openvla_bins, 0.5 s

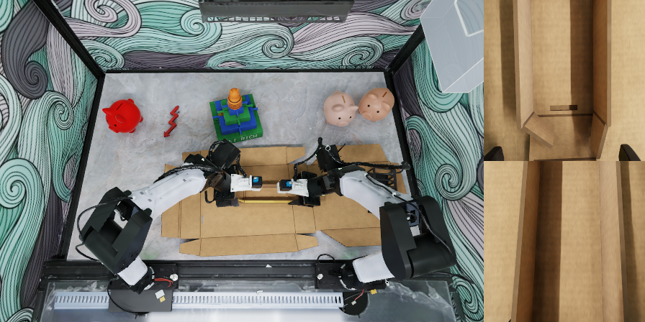R 161 108 894, -58 29 76, -1 -94 35, 56. L -21 99 877, 37 34 86, 1 93 -37, 80. Camera 893, 0 -35 -94

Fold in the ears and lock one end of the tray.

128 128 128 128 128 128 142 132 131 128 129 128 128 143
